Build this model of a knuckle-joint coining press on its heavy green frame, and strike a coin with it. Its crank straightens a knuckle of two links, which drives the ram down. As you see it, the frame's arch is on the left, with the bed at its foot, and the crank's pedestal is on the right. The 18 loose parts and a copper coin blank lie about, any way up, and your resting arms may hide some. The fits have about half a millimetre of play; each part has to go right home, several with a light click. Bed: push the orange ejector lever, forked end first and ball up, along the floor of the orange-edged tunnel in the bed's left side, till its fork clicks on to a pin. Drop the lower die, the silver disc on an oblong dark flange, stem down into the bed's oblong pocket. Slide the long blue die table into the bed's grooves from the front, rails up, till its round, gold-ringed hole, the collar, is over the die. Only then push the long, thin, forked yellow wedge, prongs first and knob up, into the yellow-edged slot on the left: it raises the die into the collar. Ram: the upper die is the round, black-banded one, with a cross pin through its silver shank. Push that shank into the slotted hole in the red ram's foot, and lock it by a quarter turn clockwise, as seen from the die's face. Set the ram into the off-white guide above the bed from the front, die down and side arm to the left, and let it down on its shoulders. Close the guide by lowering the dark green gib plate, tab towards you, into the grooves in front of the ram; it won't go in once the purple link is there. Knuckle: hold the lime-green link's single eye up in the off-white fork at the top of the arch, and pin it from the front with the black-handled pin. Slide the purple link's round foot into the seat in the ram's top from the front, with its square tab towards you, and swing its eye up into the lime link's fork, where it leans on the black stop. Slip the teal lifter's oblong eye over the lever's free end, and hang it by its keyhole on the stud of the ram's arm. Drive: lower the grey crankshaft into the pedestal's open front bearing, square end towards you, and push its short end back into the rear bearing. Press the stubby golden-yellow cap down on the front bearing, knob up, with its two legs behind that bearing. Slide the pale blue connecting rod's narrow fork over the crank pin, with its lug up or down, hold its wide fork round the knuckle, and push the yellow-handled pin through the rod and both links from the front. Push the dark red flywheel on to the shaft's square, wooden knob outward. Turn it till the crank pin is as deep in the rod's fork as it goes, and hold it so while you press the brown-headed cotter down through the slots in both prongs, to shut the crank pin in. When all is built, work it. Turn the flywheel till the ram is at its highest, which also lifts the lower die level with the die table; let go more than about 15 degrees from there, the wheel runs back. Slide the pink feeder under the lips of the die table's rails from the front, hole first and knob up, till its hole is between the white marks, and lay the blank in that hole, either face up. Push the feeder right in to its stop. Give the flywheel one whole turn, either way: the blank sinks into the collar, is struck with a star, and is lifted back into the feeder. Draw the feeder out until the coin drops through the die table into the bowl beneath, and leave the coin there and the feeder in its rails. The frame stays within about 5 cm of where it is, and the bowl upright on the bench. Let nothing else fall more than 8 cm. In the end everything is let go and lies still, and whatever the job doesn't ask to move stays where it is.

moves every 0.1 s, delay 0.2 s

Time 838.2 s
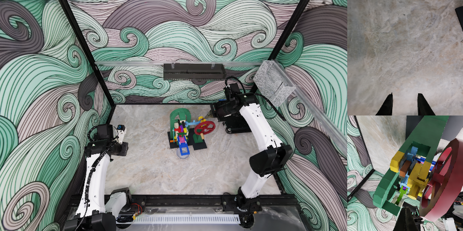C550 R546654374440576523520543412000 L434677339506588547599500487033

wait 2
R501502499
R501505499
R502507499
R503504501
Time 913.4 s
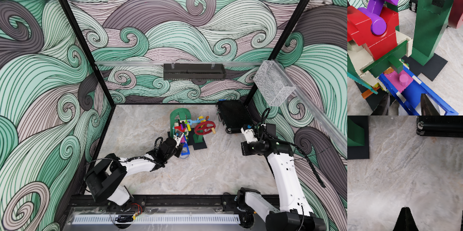C550 R596676341492588547599501515000 L512695358549550571582500443041

L501498501
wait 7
L502501505
L504503509
L507505511
L509506512501500499500
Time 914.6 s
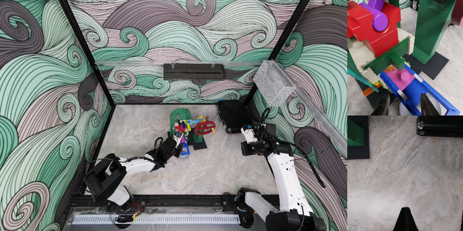C550 R596676341492588547599501515000 L511695358549550571582500443041

L509502512
L509499512
L509497513
L507498511
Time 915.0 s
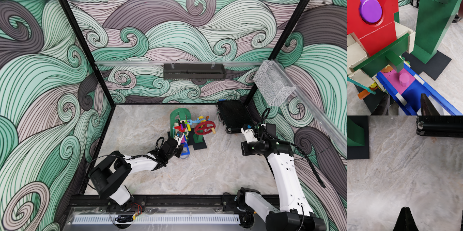C550 R596676341492588547599501515000 L513698360549551571582500443041

L506499510
L506500510
L506501510
L506500509
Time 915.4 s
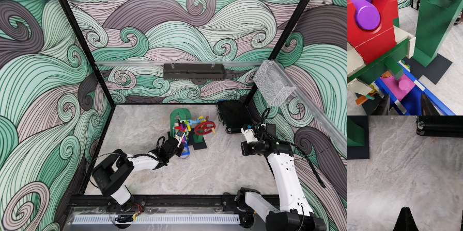C550 R596676341492588547599501515000 L514698361549550571583500444041

L505499507
L504499506
L504499506
L504499506
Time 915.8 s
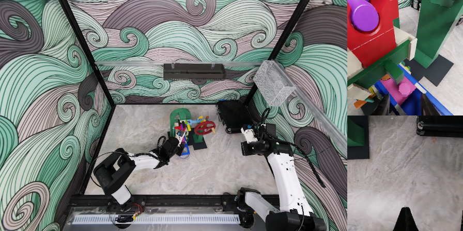C550 R596676341492588547599501515000 L514699362549550572583500444041

L503499505
L502500502
hold
hold
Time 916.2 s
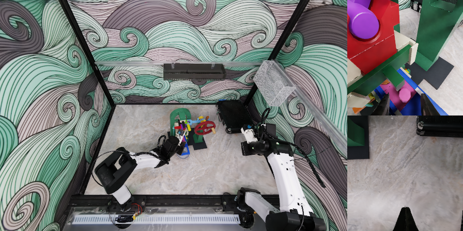C550 R596676341492588547599501515000 L515698364549549572583499444041

hold
L500500500500500501460
L500500500500500501460
L500500500500500501480
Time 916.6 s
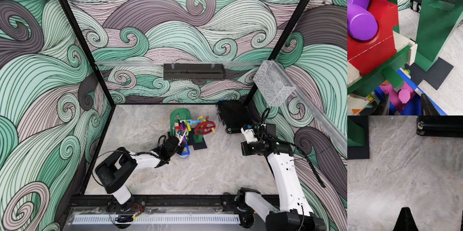C550 R596676341492588547599501515000 L515698364549549572583499444021

L500501500499500500489
L500501500499500500489
L500501500499500500489
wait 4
L501501496500500500509
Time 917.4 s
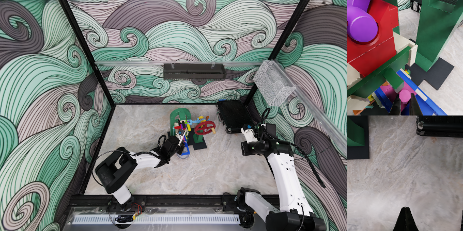C550 R596676341492588547599501515000 L515698364549549572583500444013

L502500492
L503500488
L502500487
L502500484
L502500482
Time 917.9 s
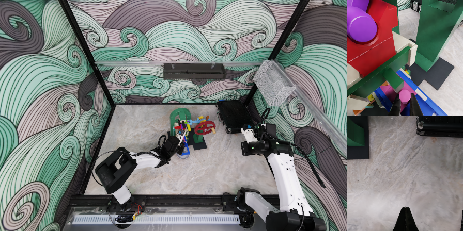C550 R596676341492588547599501515000 L515698364548549573583501444013

L502499480
L503499478
L502499481
L502499482498502499500
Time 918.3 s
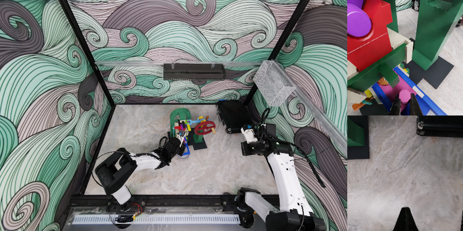C550 R596676341492588547599501515000 L516698361547549573584501445013

L502499481498502499500
L502499481
L502499484
L501499487
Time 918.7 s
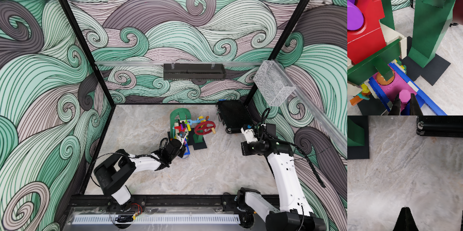C550 R596676341492588547599501515000 L516698359547550573584501445013

L501498488
L501499488
L501499488
L501498491
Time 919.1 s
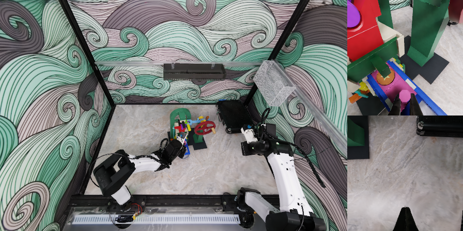C550 R596676341492588547599501515000 L517698358547551572584501445013

L500498497
hold
hold
hold
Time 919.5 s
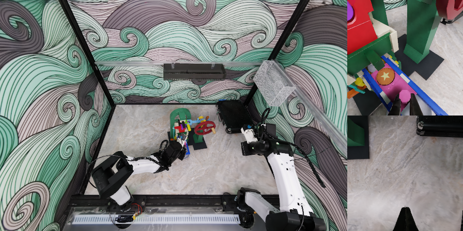C550 R596676341492588547599501515000 L517698356548551571583500444013

L500499496
L501499491
L502499487
L503500486
L502499487500499500500
L502499487
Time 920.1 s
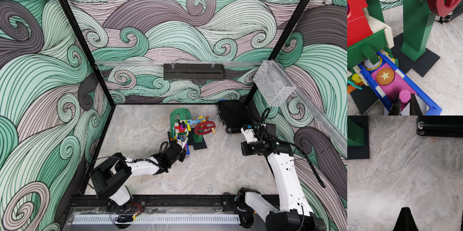C550 R596676341492588547599501515000 L518698352549551571582499443013

L502499488499498500500
L501500490
L501500492
L500500492
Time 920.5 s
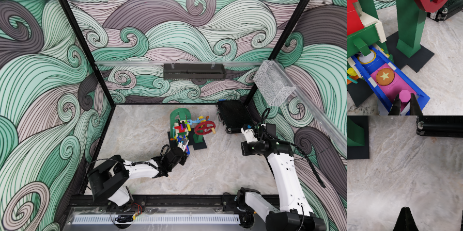C550 R596676341492588547599501515000 L519698347549551570582499443013

L500500492
L500500492500499501500
L500500495
L499501498
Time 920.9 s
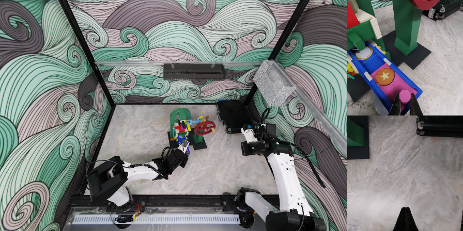C550 R596676341492588547599501515000 L519698344549551570582498443013

hold
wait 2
L499501498
L500501495
L500500493500499502500
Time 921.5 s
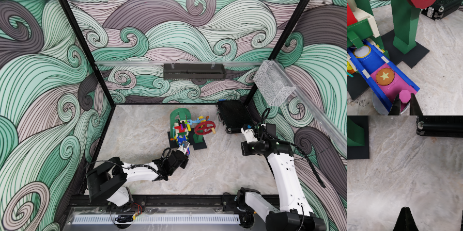C550 R596676341492588547599501515000 L519698343549552570582499443013

L500500492
L500500492
L500500493499499501500
L500500493
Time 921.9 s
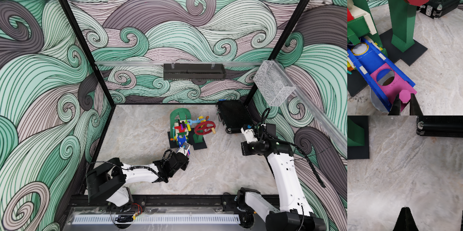C550 R596676341492588547599501515000 L520698340549552570582499443013

L499500493499500501500
L499500496
L499501498
hold
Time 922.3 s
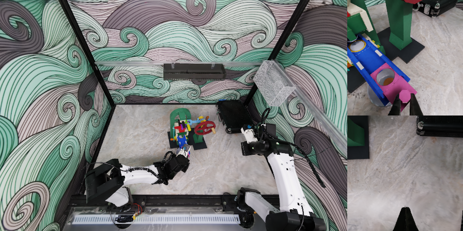C550 R596676341492588547599501515000 L520698338549553569582499443013

hold
L498501501
L499501501
L499501501
L499501501
L498501501
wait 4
L499500501
L499499502
L499499502
L500499502
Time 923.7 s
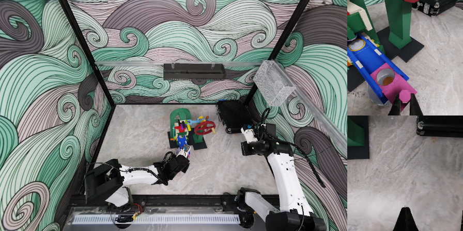C550 R596676341492588547599501515000 L520698338549553569582499443013

L500499502500500500521
L500499502500500500521
L501498501500500500512
hold
L501498500
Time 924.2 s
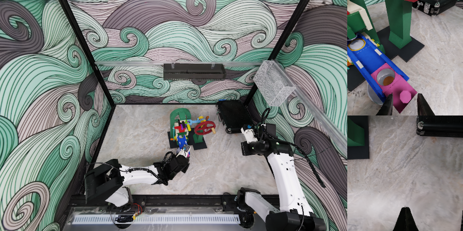C550 R596676341492588547599501515000 L520698338549554569582499443033

L502498501
L502497501
L502497501
L502498500
hold
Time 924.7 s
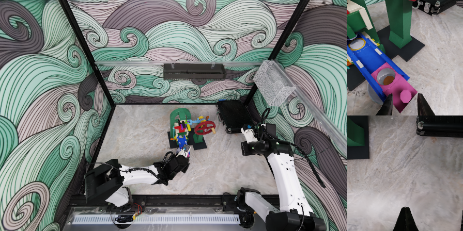C550 R596676341492588547599501515000 L520698338549554569582499443033

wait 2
R500500500500500500540 L500499498
R500500500500500500540 L499498496
R500500500500500500540 L496496493
R500500500500500500531 L494493491
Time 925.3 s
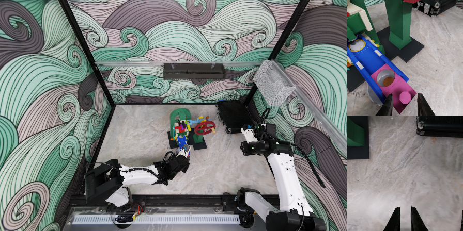C550 R596676341492588547599501515039 L520698338549553569582499443033

R500500500500500500523 L490491485
R500500500500500500508 L486492481
L480492477498499501537
L474494474498498502537
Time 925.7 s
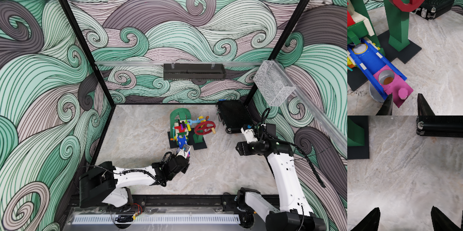C550 R596676341492588547599501515069 L520692335551551569581498441033

L466496473497498504521
L461497474497497505500
L466504482497497506500
L462507486496497507500
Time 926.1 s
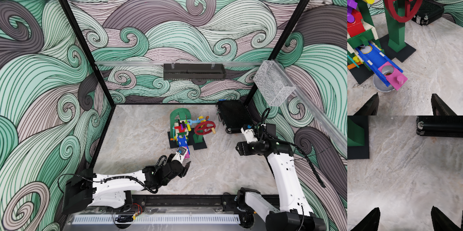C550 R596676341492588547599501515069 L514682326554548569580496440069

L460510488496497508500
L461509488496497507500
L464509491497498506500
L469513494497498507500
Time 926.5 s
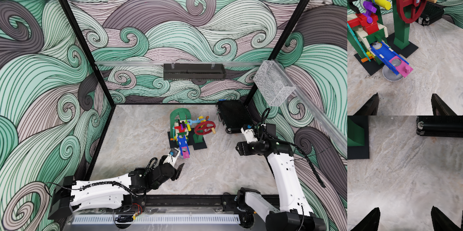C550 R596676341492588547599501515069 L504677322553548570581495441069

L472516496497498508500
L477516497497499507500
L480516498497499507500
L485516499497499506500
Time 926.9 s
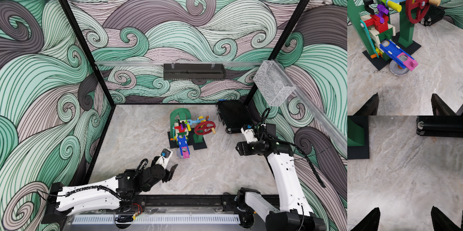C550 R596676341492588547599501515069 L497675321553549570581496442069

L488516498497500506500
L489515498497500506500
L488514498497501505500
L488512498498501505500
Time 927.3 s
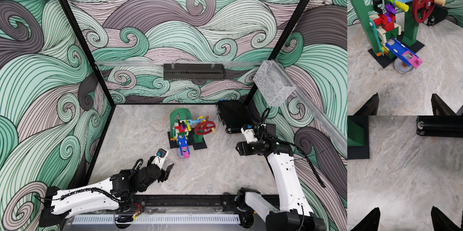C550 R596676341492588547599501515069 L493675321551549571582496443069

L490512498498501504500
L494514497498501505500
L497515498497501505500
L498515498497501505500
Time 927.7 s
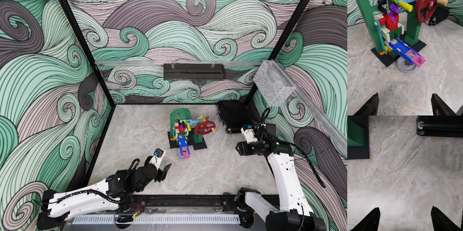C550 R596676341492588547599501515069 L490674321551549571582496443069

L499514498498501504500
L499513499498501504500
L499512499498500503500
L500509499
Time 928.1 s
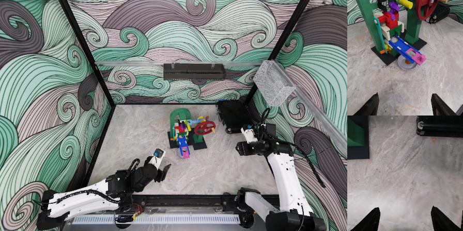C550 R596676341492588547599501515069 L490675320551550570582497443069

L500505500
L500502500
hold
hold
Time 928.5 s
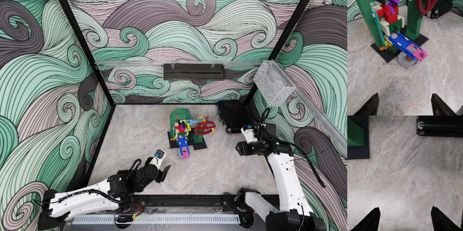C550 R596676341492588547599501515069 L490678320549553569582499443069

hold
hold
hold
hold
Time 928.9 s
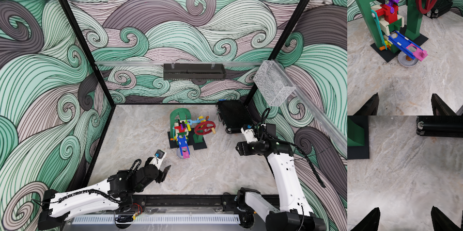C550 R596676341492588547599501515069 L490678320549553569582499443069

hold
hold
hold
hold
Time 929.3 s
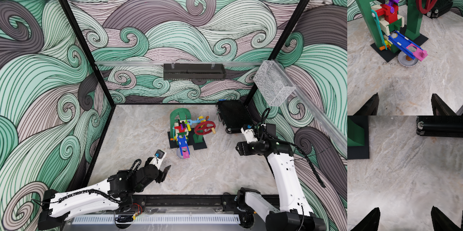C550 R596676341492588547599501515069 L490678320549553569582498443069

hold
hold
hold
hold
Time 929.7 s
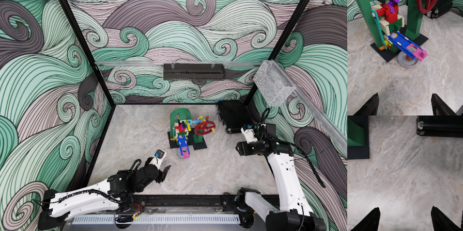C550 R596676341492588547599501515069 L490678320549553569582498443069

done
